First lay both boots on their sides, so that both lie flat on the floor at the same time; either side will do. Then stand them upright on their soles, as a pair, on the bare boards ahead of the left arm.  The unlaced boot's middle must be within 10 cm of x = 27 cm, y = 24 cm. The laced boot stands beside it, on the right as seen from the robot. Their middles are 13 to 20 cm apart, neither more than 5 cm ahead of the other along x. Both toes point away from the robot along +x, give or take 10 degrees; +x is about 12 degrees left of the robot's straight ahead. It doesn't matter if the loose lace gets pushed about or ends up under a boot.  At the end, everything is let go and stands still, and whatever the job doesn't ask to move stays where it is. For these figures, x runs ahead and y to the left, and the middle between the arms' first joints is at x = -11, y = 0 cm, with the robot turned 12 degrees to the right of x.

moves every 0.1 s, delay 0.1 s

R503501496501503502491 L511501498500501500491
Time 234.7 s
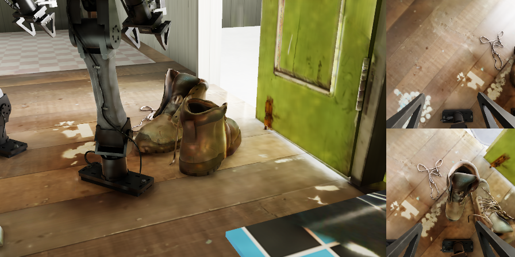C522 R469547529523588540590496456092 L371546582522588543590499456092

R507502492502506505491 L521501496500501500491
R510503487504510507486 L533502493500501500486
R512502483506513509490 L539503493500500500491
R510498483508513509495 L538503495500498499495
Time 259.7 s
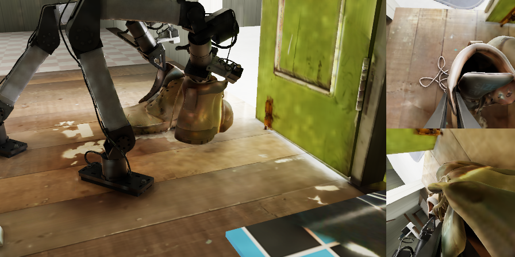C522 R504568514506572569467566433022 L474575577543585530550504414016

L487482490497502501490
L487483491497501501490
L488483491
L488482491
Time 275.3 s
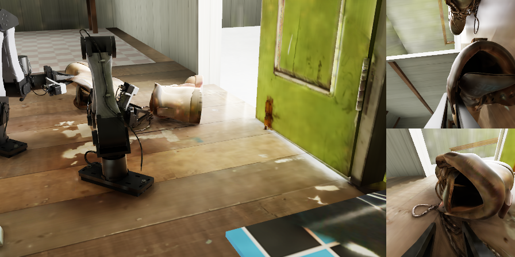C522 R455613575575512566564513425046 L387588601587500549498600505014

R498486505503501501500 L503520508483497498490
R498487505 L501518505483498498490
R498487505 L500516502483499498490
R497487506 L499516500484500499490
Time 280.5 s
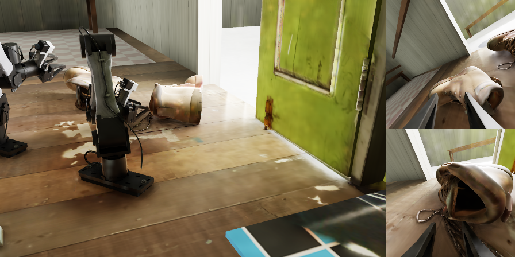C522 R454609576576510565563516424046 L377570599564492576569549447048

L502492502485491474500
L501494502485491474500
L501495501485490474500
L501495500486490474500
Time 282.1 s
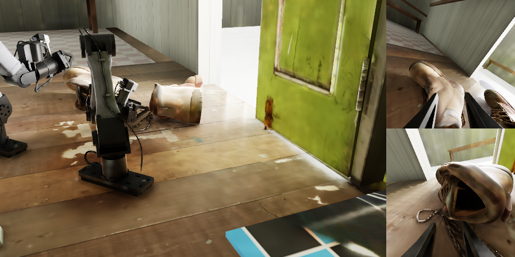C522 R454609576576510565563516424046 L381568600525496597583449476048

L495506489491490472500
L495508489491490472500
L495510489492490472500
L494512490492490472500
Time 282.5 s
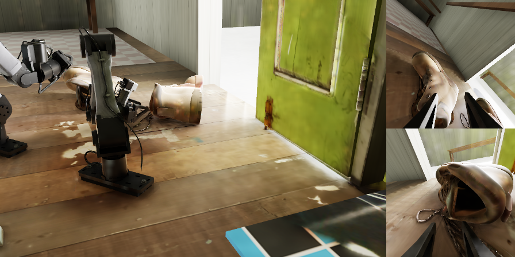C522 R454609576576510565563516424046 L381571598516501599569429489048

L494513490492490471500
L495517491492490472500
L496520492492490472500
L497524494492490472500
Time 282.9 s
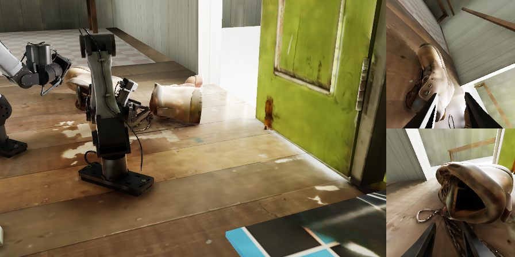C522 R454609576576510565563516424046 L380574595508506600549413502048

L498526496492491474500
L498521497494493480500
L499516498496494482500
L501513499497495485500
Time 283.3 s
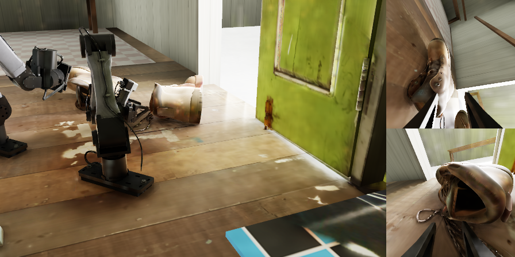C522 R454609576576510565563516424046 L379581595501513599529405512048

L503512499497496486500
L504510500498497487500
L504505500499498489500
L505505501499498490500
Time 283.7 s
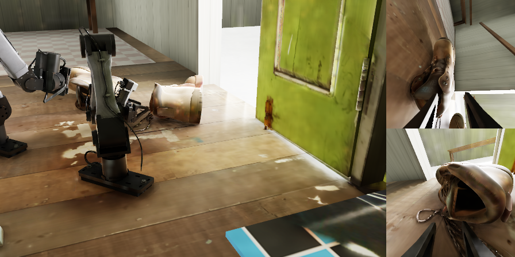C522 R454609576576510565563516424046 L378586595498517599517403517048

L505504501499498490500
L506505501499499491500
L505503501500499494500
L505501500500500496500
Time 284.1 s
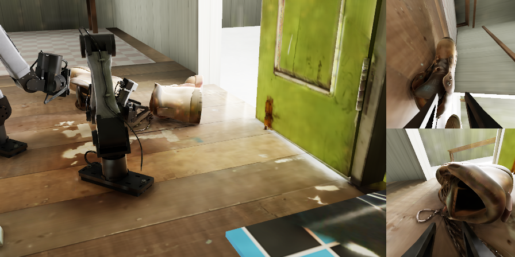C522 R454609576576510565563516424046 L378588595497519598510402519048

L505499500501500497500
L506497500501501497500
L505497500
L505497500
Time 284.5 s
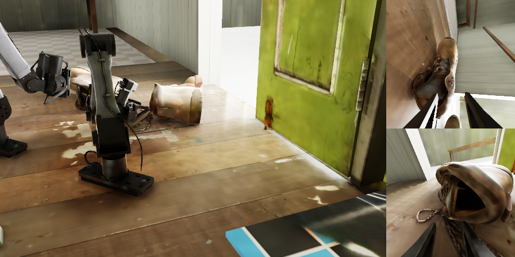C522 R454609576576510565563516424046 L378589595497519598508402520048

L505498500
L504498500
L502499501
hold
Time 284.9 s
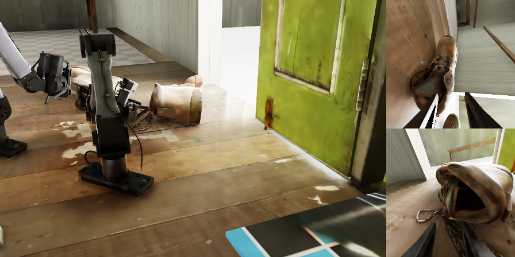C522 R454609576576510565563516424046 L380588595498519598507402519048

hold
L500498500
L500498500
L500498500
L501503503502501498500
L503508505504502497500
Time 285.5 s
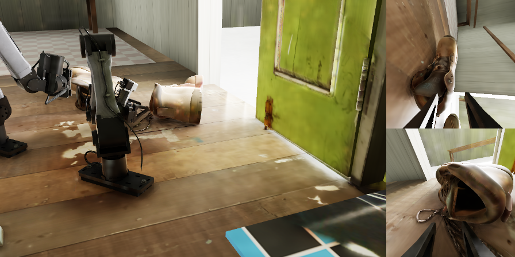C522 R454609576576510565563516424046 L380588595498519598507402519048

R510497505500500503500 L503508508503502497500
R520495511500500505500 L501503510503502498500
R524496517499499504500 L499497516503502498493
R524497521500499503500 L501499522502502499493
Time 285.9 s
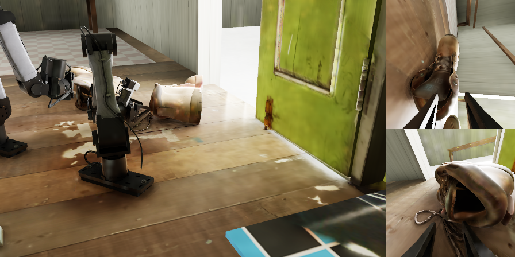C522 R457609577576512564562517423046 L380591597497518598505402518047

R517500524500498502490 L504500525501503500488
R513502524500497502490 L506500525502504500491
R511506521498496501492 L505500520501505500492
R510511517497497500500 L505500516501505501500
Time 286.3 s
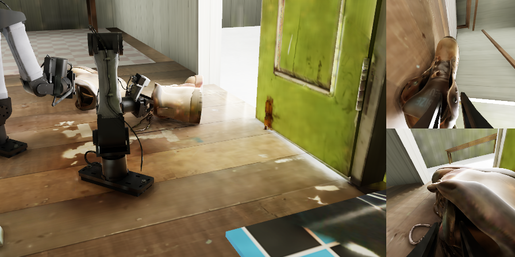C522 R464606582577511563560521423036 L379592605496517598503402517033

R506514512496497500500 L505498510501505501500
R502515510495497499500 L505499507501504501500
R500516507494497499500 L504500503500504502500
R500516506494498499500 L503500502500503502500
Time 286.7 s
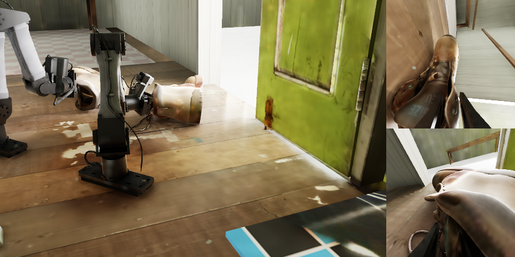C522 R466606584576511564561523424035 L380592608497517599503401517030

R501516505494498499466 L502500502500503502470
R501515505495498499466 L502500502500503502470
R501513504495498499482 L501504500499503502480
R502513502495499499482 L502506499498502502480
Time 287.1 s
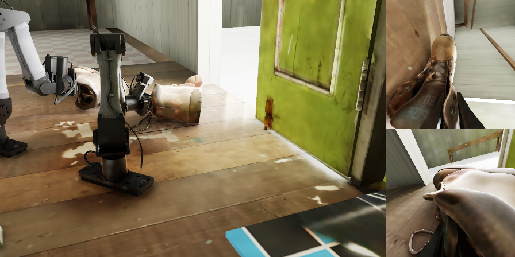C522 R466606585575512565561523424019 L380591609498514599503401515021

R502513501495499499482 L501506499498502501480
R504509500495499501490 L503502502495502502490
R505506500496499504490 L505498505493501503490
R505507500496499504490 L505497505493501503490
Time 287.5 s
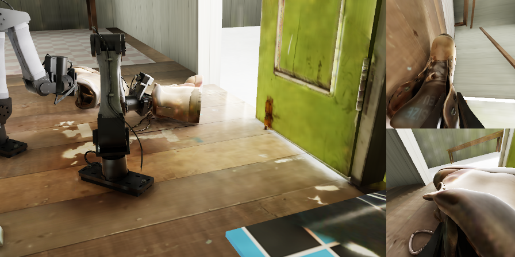C522 R466606586575511565561523424019 L381590609498515599505401515021

R506504500496499505490 L505497506491501504490
R506503500495499505490 L503499505491501504490
R507502499495499506490 L503499505490501505490
R507501499495499506490 L502500504491500504490
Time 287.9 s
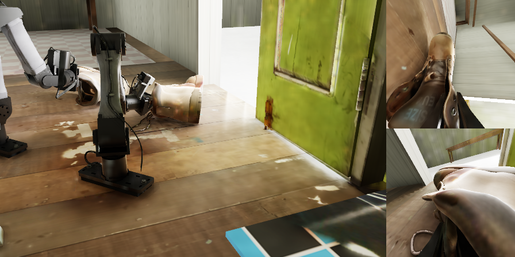C522 R466606586575513565561525425019 L383587612499518598507402518020

R508500499496499505490 L502501503491500504490
R509499498496500505490 L501502502490500504490
R509498498496500505490 L500501502490500505490
R509497498497500504490 L499503500491500504490
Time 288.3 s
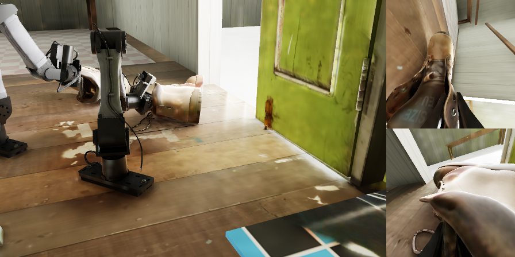C522 R466606586574517566561527425019 L384584614499522597510403522020

R508498497497500503490 L497506498493499503490
R508498497498501502490 L496507497494499502490
R508497497498501502490 L496508496495499502490
R508497497 L496507496495499501490
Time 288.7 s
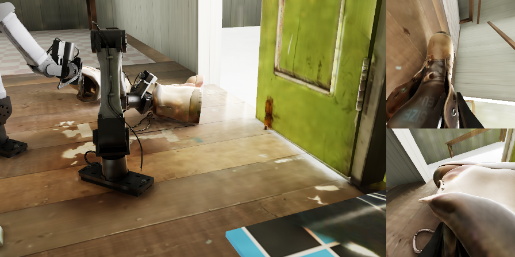C522 R467606587573519566560527425019 L385584615499524597512404524020

R508497497497501501490 L496507496495499501490
R508497497 L496507496495499501490
R508498497 L497507496496499502490
R505499497 L498508495496499502490
R504499497 L498508496496499503490
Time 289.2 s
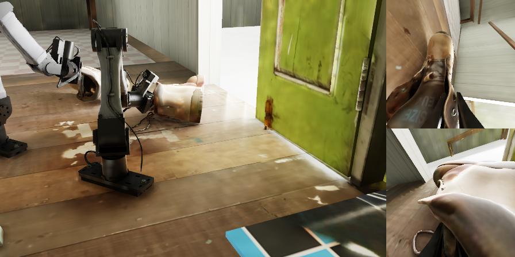C522 R467606587572521566561528425019 L384583615499525597511404525020

R504499497 L497509496497499503490
R503500497 L497509497497499503490
R503500497 L497509497497500503490
R503501497 L497509497497500503490
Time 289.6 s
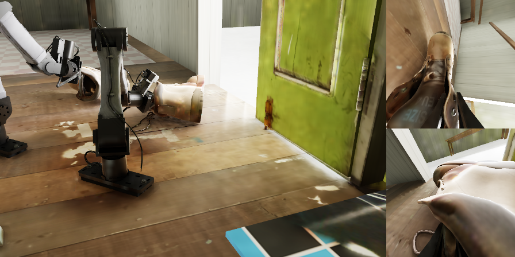C522 R468605587572521566561527425019 L384583615499526597510404526020

R503500497 L497509497497500503490
R503500497 L498509497497500503490
R503501497 L498508498497500502490
R503501497 L497508498497500502490
R503501497 L498508498498500502490
R503500497 L499508498498500502490
R503501497 L499508498498500502490
R503500497 L498508498498500502490
R502500497 L498508498498500502490
R502500497 L498508498498500502490
R502500497 L498508498
R502501498 L499508498
R504497498501501502490 L501505502496500503490
R506493498502501504490 L503502505495500504490
R510487499503501508490 L507497512492500506490
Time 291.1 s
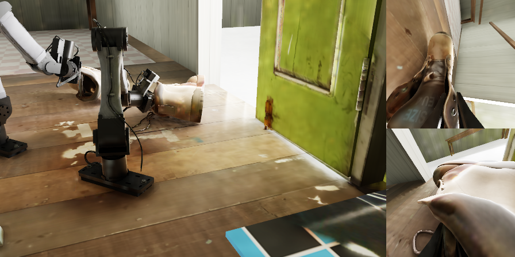C522 R468605587571522567561528426019 L384583615498527596511404527020

R512482500504501512490 L511493516489500508490
R514479500504501516490 L513488521487500510490
R514476500505501519490 L514484524486500510490
R513475502505500520490 L515483528485500510490
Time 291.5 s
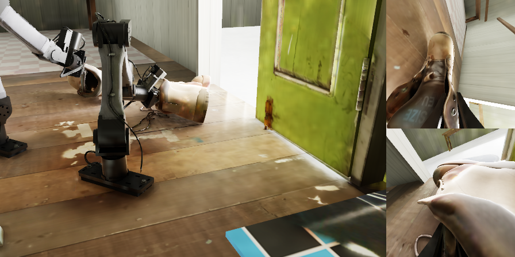C522 R473601585569529566557534425019 L387579619496536593518408536020

R512475504505501521490 L515482530485500509490
R513475505504501521490 L516483533485500508490
R514476505503501521490 L517484535486500507490
R516477505503501522490 L516484533487500506490
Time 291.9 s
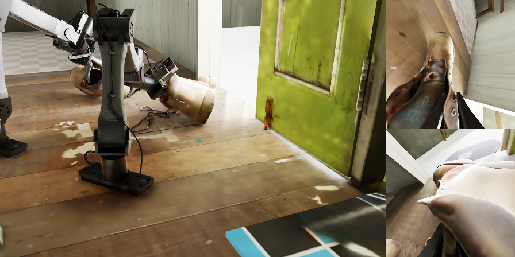C522 R478595585562541566548547426019 L393574627491551585528419552020

R517478505503500522490 L514483531489500505490
R517480505503500522490 L513479527491501504490
R517482505503500522490 L512474525493501503490
R517484505503500522490 L512469524496500501490
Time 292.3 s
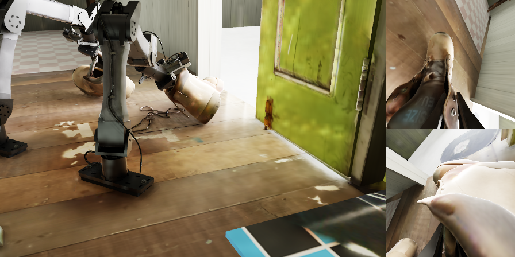C522 R485589584553553566536557426019 L397571635486563576534431564020

R518486506502500522490 L513463525498500500490
R517481506502500522490 L512460526502499499490
R516476506502500521490 L512457527505499497490
R516469506502499518490 L509456525507499496490
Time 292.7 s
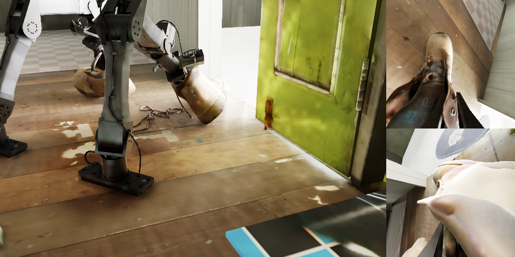C522 R493584583542562566522564426019 L400570638482573566540444573019

R514462509503498516490 L508453525509498495490
R508459514505497513490 L505451522511499496490
R503456520507496512490 L503449519513501496490
R490455525510495510490 L499445511513506499490
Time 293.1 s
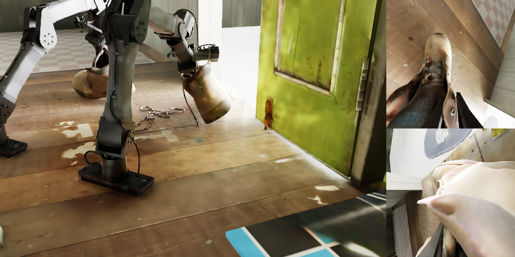C522 R502579578533573560507561421019 L401569639480579558542454578019

R481452528512495510490 L497440506514512502490
R467451530514494510490 L497439504514516504490
R457449532516494511490 L498437504515519504490
R446451534518493510490 L496432502517520502490
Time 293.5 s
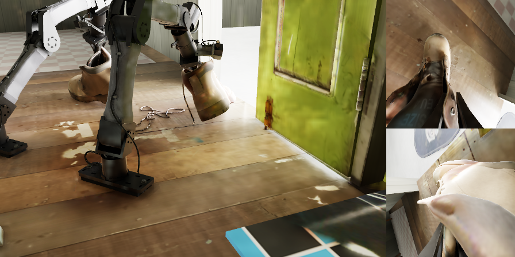C522 R502576575528580554498557418019 L400570633479585549555469577018

R451453536519492508490 L498430509521515498490
R455454537519491505490 L501427518525509494490
R459454535519489505490 L506425530530504490490
R460454535519488505490 L508427535532502489490
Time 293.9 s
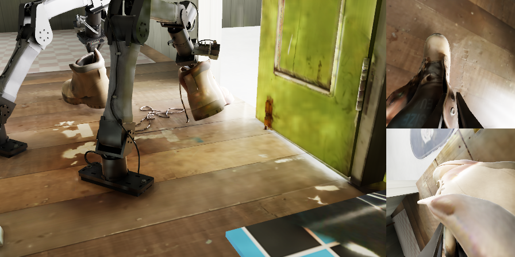C522 R499575575529581552491556418019 L397571625479589541568483571018

R460454535519487505490 L508427535532501488490
R460454535519487504490 L508427535532500488490
R464455534519487504490 L508429534532500488490
R476456531519490503490 L508434533530499489490
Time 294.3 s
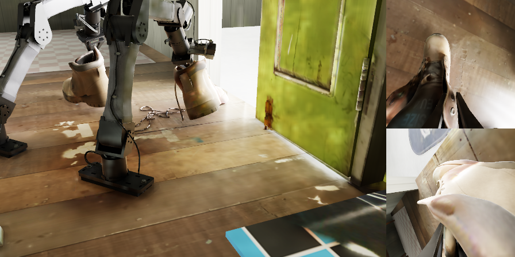C522 R493575577524581553493556417019 L397568626481588544570480569018

R477457524518495503490 L507446524524504493490
R487459518516500500490 L508463519518506496490
R482466512513503500490 L508483511511510499490
R475471509512504501490 L510498506505512501490
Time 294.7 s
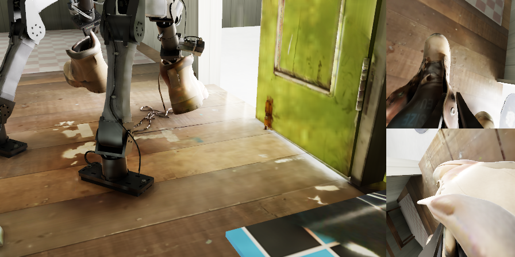C522 R482570581512579560495561421019 L395553626486581557572469562018

R467475508510504502490 L511505505503514502490
R479480507509504500490 L516503512505511499490
R481487505508505501490 L517502510505512497490
R481493503506506501490 L518500508505514496490
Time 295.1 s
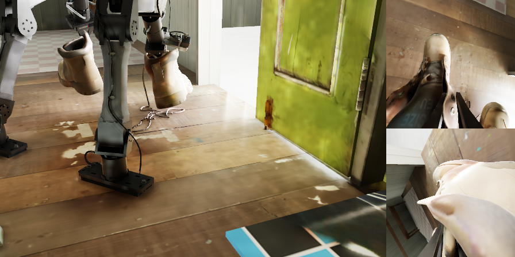C522 R468565582506577563494563423019 L392554621484582555580479556018

R476497501506507501490 L516501504504516497490
R483497502505506500490 L518500508505513496490
R479497503506505501490 L518501508505513496490
R478497505507506501490 L518504508505514497490
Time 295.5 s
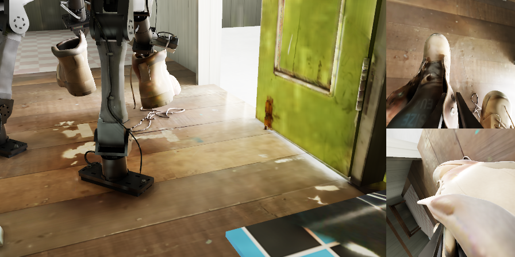C522 R457565580503578562490562422019 L391554616487584553587484546018

R474497504507507501490 L517508503503516498490
R482496505508506500490 L518506507504513497490
R480495507508506501490 L518505507505514496490
R480496506509507501490 L518506506505515497490
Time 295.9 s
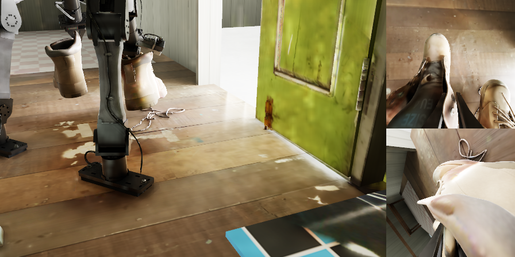C522 R445566579500579561489561421019 L389555611489585551593490536018

R475497507509507501490 L517509502503517498490
R483497508509507500490 L519507507504514497490
R480497509510507501490 L519508507504515497490
R480498509510508502490 L519510505504516497490
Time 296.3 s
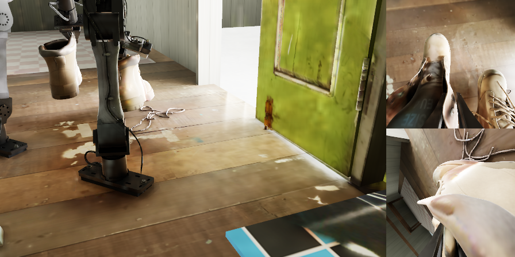C522 R434567577497580560487560421019 L387556606491586550597496524018

R477499509510508501490 L518512501503518498490
R474498509510507502490 L517513499502519498490
R476496510511507502490 L518513500503519498490
R482496512511508502490 L519513503503518498490
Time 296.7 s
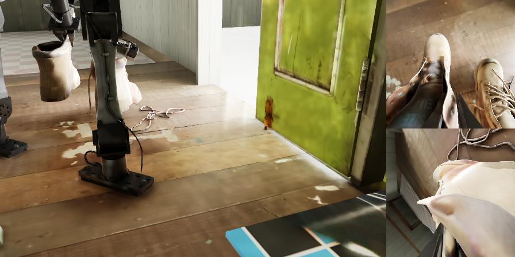C522 R422569574494579561485559421019 L384558599494588547599502510018

R495496514510509501490 L521511510504514496490
R503502515510509499490 L522510511505513496490
R508506516509508498490 L522511510505513495490
R508509516509508498490 L521511509504513495490
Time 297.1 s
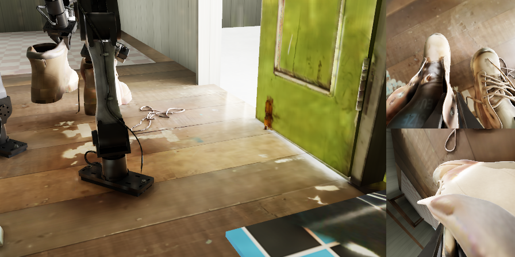C522 R416569574492578562482560422019 L383560594496589545600506498018

R507506515509507498490 L522509511504511495490
R506502515509506498490 L524510515505508494490
R507498516510506498490 L524513517505506494490
R508497517510506498490 L523517518504505493490
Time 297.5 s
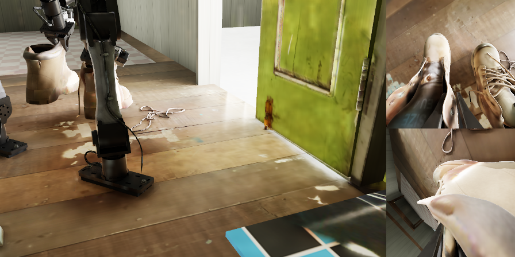C522 R415572573493579561481559422019 L382561592497590544599508490018

R510497516510506498490 L524516519505504493490
R510498515509506498490 L525514521506504492490
R509496514508505498490 L526510521507504492490
R507491513508504499490 L525507522507503491490
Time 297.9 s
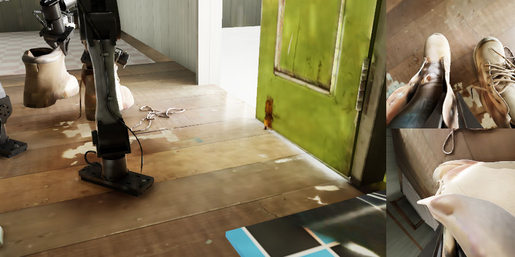C522 R416574574496578563481561423019 L381564590496590543599509489018

R504489513508503500490 L525506522507503491490
R501491511506502501490 L525506522506503491490
R500494507504501501490 L525506521506503492490
R499497503 L525507521505503492490
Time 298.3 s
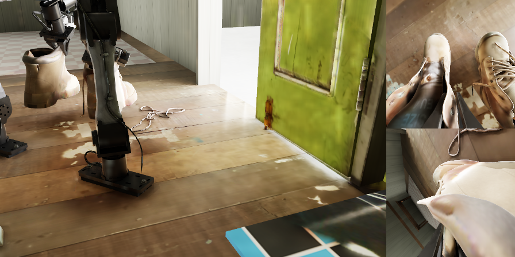C522 R417572577498574567479566427019 L382564591497590544599509488018

L523505521506502492490
L521503521506501493490
L518501520506501494490
L516499519506501495490
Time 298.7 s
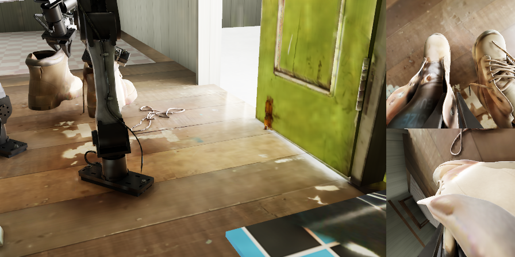C522 R417572578498573568479566428019 L384566592501590544599505487018

L513499516505500496490
L509497511504500497490
L505497507503500498490
L502496504
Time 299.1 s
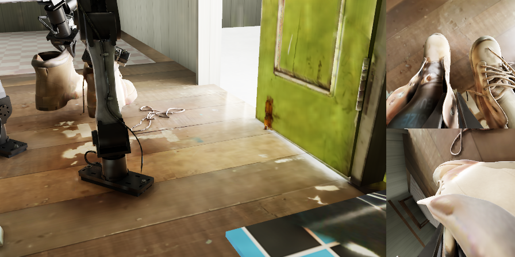C522 R417571578498573568479566428019 L387566595504588547599503486018

L501497502
L500498501
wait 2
L502502499501502499490
L504505498501504498490
L506509497501506497490
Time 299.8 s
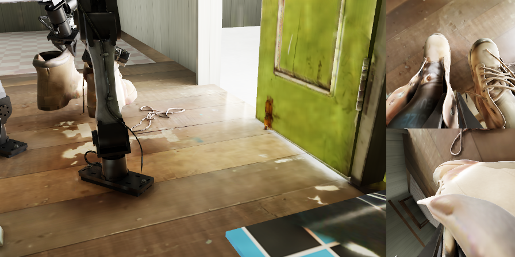C522 R417571578498573568479566428019 L388566596505588548599502486018

L507509495501507496490
R500511497502498501490 L508506494501508496490
R500521495505497503490 L509502494503509495490
R500522495505497502490 L507499495504507495490
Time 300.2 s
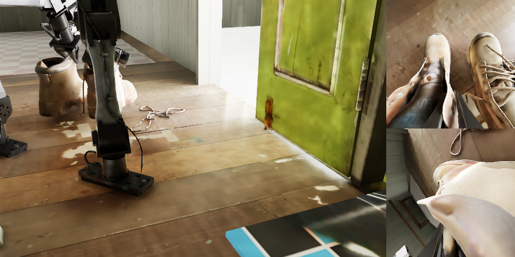C522 R417574577498573569479567429019 L390573595507589545598501481018

R498514500504497502490 L505498496504505495490
R497501508506498503490 L503498496504504496490
R497504508506497502490 L502499497505503496490
R498508507504498502490 L501500496505503496490
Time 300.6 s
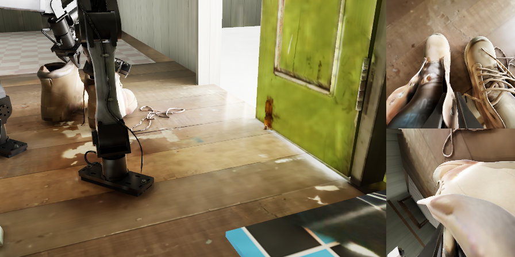C522 R417581574497572569478567429019 L391577595510589544598500478018

R498510506503498501490 L501501496504502496490
R499511505502498501490 L502503498503502497490
R499514504 L503505499503502497490
R499514502 L502504499502502497490
